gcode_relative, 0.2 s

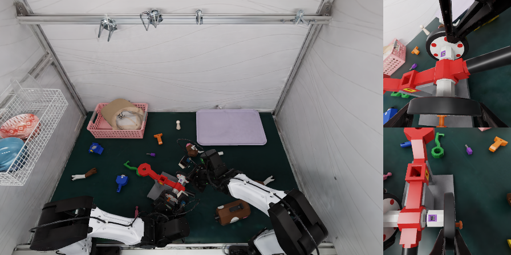R 271 -52 109, 33 65 -68, 89 -46 -1, 12. L 191 17 86, 90 -13 -41, -36 -77 -53, 76. Camera -125 -61 900, 65 -1 -76, -1 -100 0

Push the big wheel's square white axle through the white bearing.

T1 G91 G1 X-3.8 Y2.4 Z1.0 A0.1 B-0.4 C-0.1 S0.0
T2 G91 G1 X0.5 Y1.5 Z0.0 A0.0 B0.0 C0.0 S34.4
